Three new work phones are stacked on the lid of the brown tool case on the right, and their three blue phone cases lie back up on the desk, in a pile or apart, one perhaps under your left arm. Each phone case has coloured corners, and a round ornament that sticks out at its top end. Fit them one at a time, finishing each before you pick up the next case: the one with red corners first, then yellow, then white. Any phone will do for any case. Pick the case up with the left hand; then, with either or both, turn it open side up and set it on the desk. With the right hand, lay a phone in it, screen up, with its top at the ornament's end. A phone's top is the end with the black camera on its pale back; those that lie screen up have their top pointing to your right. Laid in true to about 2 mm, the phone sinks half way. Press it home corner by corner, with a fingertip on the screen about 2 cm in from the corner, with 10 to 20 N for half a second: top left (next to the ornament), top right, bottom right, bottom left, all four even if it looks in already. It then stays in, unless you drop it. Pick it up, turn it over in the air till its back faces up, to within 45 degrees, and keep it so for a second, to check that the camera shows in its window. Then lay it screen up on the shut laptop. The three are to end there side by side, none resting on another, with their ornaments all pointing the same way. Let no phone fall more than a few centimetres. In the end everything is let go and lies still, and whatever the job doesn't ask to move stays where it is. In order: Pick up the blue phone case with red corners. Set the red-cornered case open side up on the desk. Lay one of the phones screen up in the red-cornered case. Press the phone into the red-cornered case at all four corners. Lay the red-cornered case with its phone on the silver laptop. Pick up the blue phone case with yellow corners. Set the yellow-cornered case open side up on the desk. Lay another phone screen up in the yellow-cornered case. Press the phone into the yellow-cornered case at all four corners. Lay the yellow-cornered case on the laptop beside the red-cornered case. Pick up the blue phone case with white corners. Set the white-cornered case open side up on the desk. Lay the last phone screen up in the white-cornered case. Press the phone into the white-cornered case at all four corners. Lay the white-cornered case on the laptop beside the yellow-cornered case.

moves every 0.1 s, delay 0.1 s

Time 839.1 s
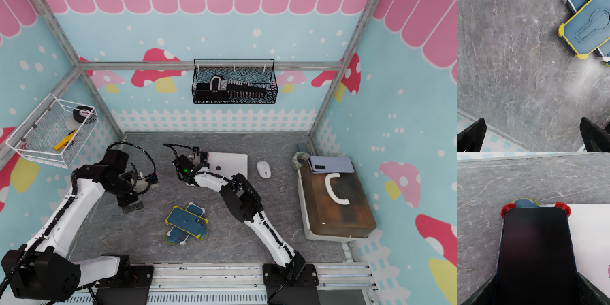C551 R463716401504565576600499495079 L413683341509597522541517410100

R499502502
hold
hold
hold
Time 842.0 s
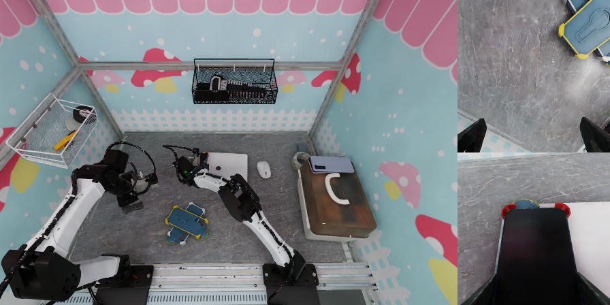C551 R462717402504563578600501494082 L413683341509597522541517410100

R501504498498499499509
R501501498
R501497499
R500493499
R500481499
R500470499
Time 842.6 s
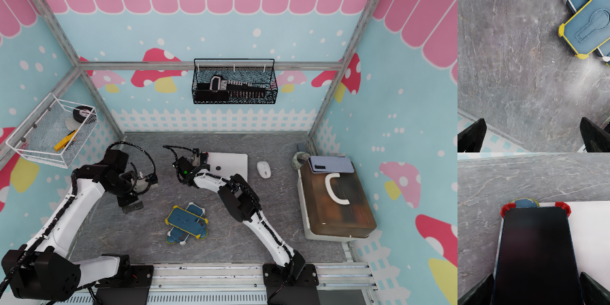C551 R462718402505563578600500494090 L413683341509597522541517410100

R505455494498500508500
R508439491500501517500
R518423483502503532507
R522407482506505545507
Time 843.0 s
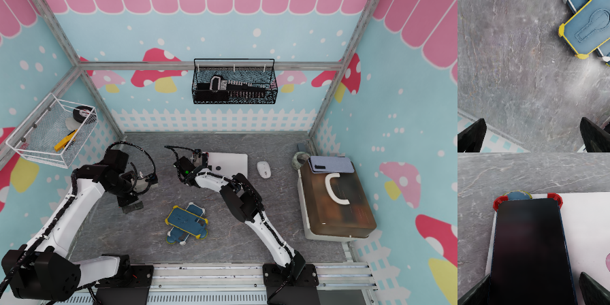C551 R467715396502569573600505493094 L413683341509597522541517410100

R523406482508507556506 L504501499500502500500
R518410484510506562500 L507502498500503501500
R514428482509503564500 L525508492498512503500
R513440479509499565500 L540514487496520505500
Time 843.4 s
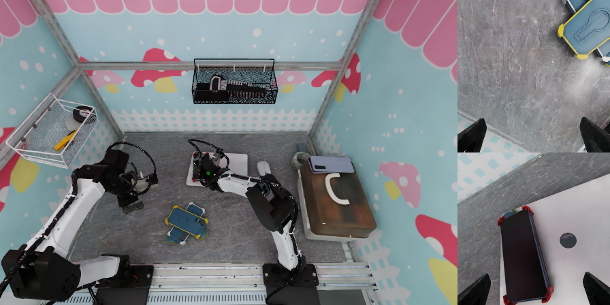C551 R481699387479562575585550483099 L415683341509597522538517409100

R514444476510495565500 L556522482494527507500
R515440475512491565500 L562526480492530508500
R515431474515487565500 L566529480492531509500
R516424473518483563500 L566528481493531510500
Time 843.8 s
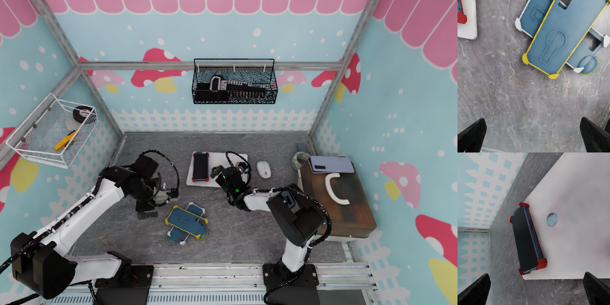C551 R493700376452545576547586479099 L437690333509599509500509400100

R510424477520482553500 L564525484495530509500
R504425480521483543500 L564520487496529508500
R493432487520485529500 L551514493498523505500
R490447491516489518500 L538510495499518504500
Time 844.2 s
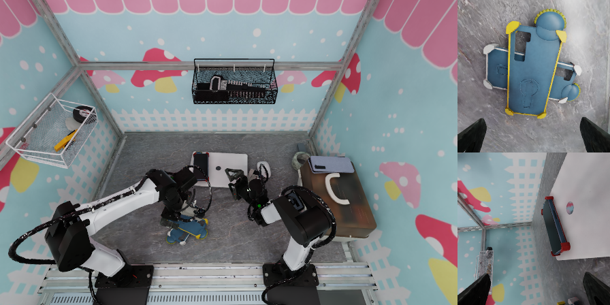C551 R500691370434513574508599489099 L458699326501600499466500406100

R491460495512492510500 L518504498500510502500
R494470497510495506500 L507500501501505501500
R496476498508496504500 L502499502
R497478499507497503500 L501498502
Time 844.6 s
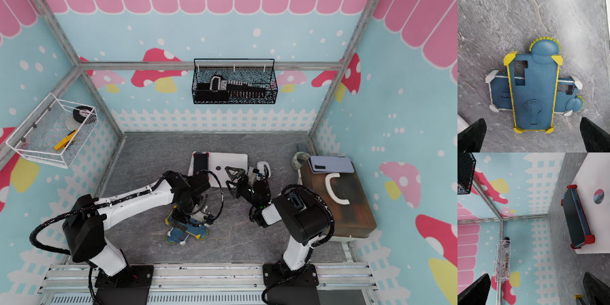C551 R498685369430505571501600495099 L462700326500600499460499408100

R498482500506498502500 L501499502
R499485501505499502500 L501499502
R499485502504500501500
R499488502504500501500
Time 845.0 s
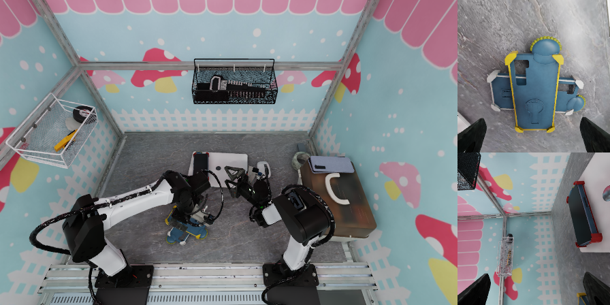C551 R497683368428502569500600498099 L462700326500600500459500409100

R499491502
R500499502
R500502501
R500502501
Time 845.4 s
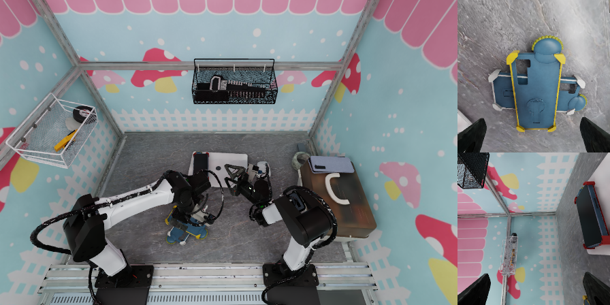C551 R497680369428499569499600501099 L463700327500600500459500409100

R500502501
R500503500
R500503500
R500503500
R500503500
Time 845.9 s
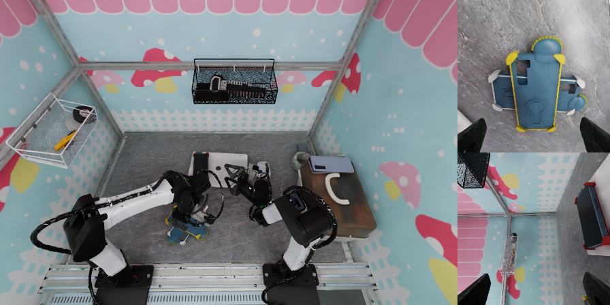C551 R497680369428499569499600501099 L462700326499600500459499409100

R500503500
R500503500
R500503500
R500503500
R500503500
R500503500
R500502500
R500503500
R500502500 L502507498
L504514497
L507527496
L508535495
L508535496
L508529500
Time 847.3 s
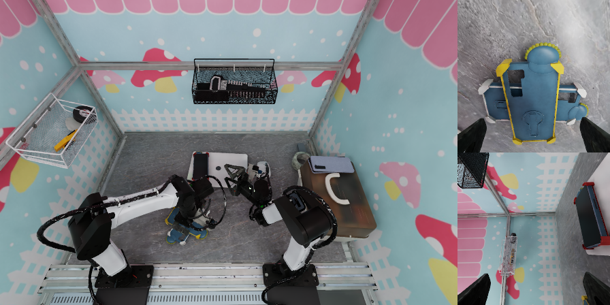C551 R497680369428499569499600500099 L464708324497600498457497410100

L507524502502498498500
L505521503502498498500
L503519502
L501516501
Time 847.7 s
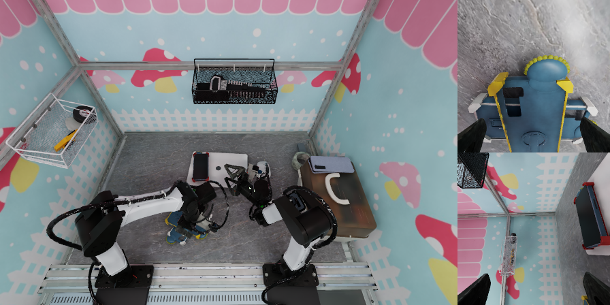C551 R497680369428499569499600500099 L465714324498600499457498410100

L500514501
L500514501
L499512500
L499512500
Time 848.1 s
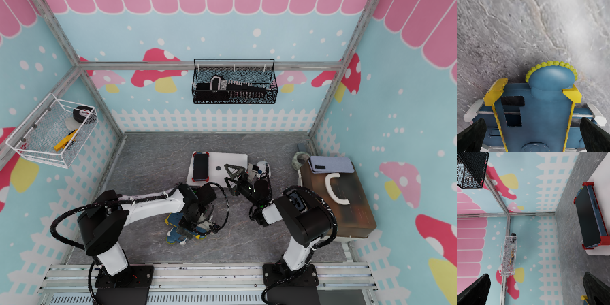C551 R497680369428499569499600500099 L466717324499600499457499410100

L499512500
L499511500
L498509499
L498507499
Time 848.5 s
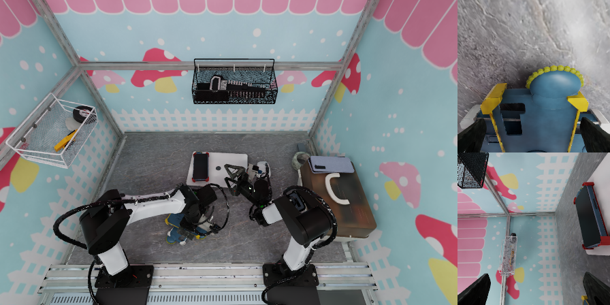C551 R497680369428499569499600500099 L466718325499600499457499410100

L497506499
L497505499
L497505498
L498504499
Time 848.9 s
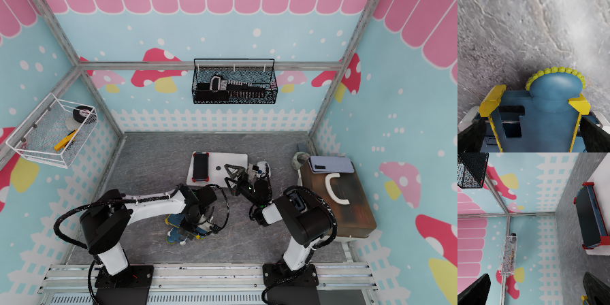C551 R497680369428499569499600500099 L466719324499600499458499409100

L499502500
hold
hold
L499502500500500500494
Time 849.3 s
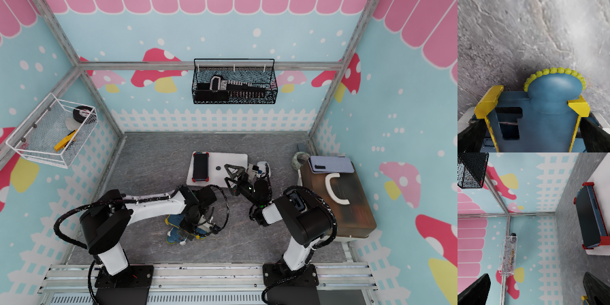C551 R497680369428499569499600500099 L466719324499600500458499409100

L499502500500500500494
L499501499499500500488
L498501498499500500488
L497501496498500500488
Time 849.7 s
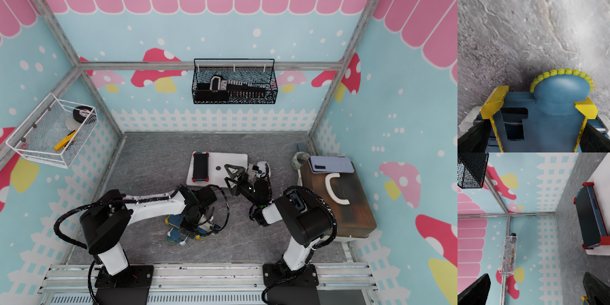C551 R497680369428499569499600500099 L467720325500600502458502409085

L497501496498500501488
L496500495497500501488
L496500495497500501488
L496500494497500501494
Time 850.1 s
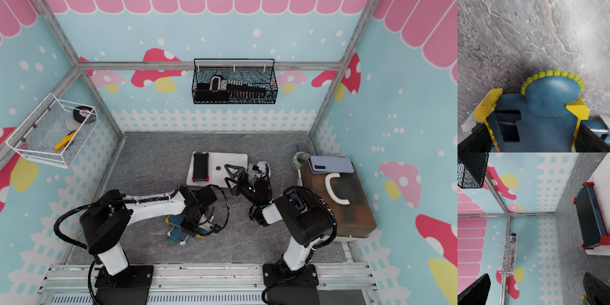C551 R497680369428499569499600500099 L467720326500600502458502409080

L497500494497500501494
L497494494497500501494
L497487495497500501504
L497473496497498500500
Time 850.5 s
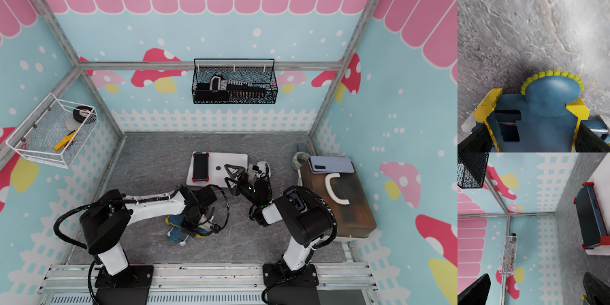C551 R497680369428499569499600500099 L466720325500600501458501409080

L500460500498495498500
L507451511501484489500
L514448522503474481500
L516451529502464475500
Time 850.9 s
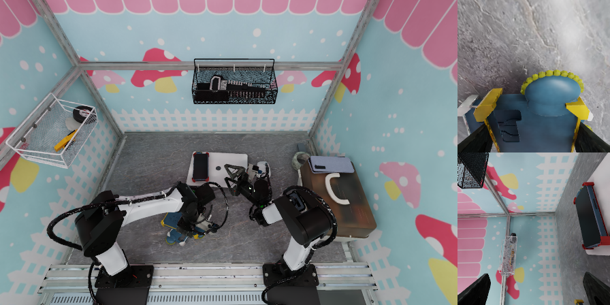C551 R497680369428499569499600500099 L465711323503600495468497405080

L519455531501459473500
L523456533499457470500
L527455535499457467500
L528454537498457465500
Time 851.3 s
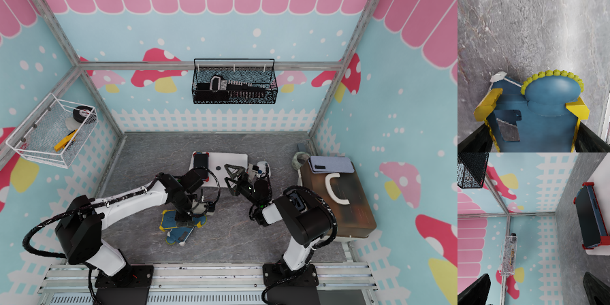C551 R497680369428499569499600500099 L466702329525597496509494401080

L528453538497457464500
L528454540495458462500
L528454542494459461500
L529458544493462459500
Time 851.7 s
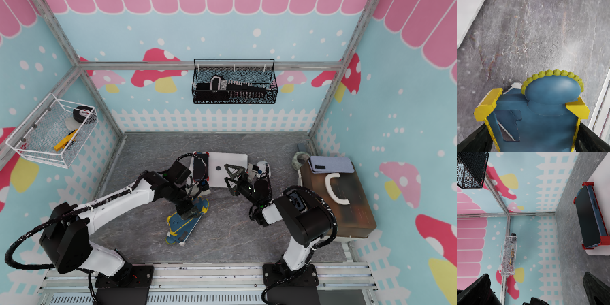C551 R497680369428499569499600500099 L469695336550586504547476415080

L530460546492464457500
L530461549491467455500
L530458551490469454500
L530455554489472452500
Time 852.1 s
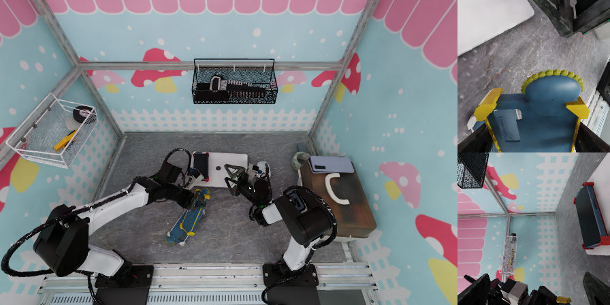C551 R497680369428499569499600500099 L474694344572568513562445445080

L530455556488476451500
L529456556485481451500
L527452556484485450500
L526447555484491451500
